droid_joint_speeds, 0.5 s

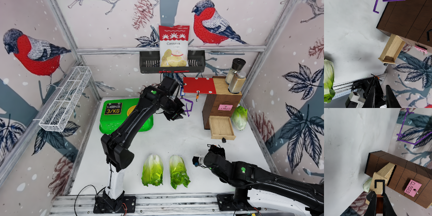R joints 62 47 33 -37 54 -58, 215 -191 171, 89 -5 -46, 46 21 86, 10. L joints -37 115 131 -74 25 -70, 335 -38 291, 14 -62 -77, 38 -68 62, 15. Camera -130 67 884, 66 0 -75, -2 -100 -1

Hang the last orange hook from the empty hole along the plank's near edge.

[0.09, 0.59, 0.21, 0.32, 0.22, -0.63, 1.00, 0.15, 0.09, 0.07, -0.22, 0.45, -0.32, 0.84]
